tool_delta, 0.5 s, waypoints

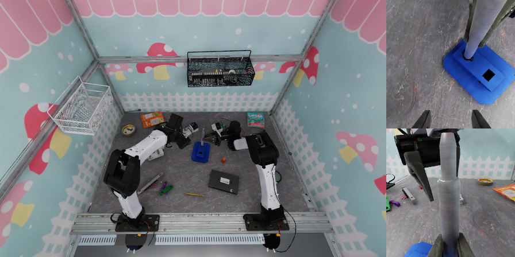R 65 759 542, -99 0 -15, -15 -2 99, 16. L -30 746 514, 45 81 37, 54 9 -84, 43. Camera 876, 0 78 63, 100 0 0

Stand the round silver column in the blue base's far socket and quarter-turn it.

R496500502501500501485 L500500500500500500499
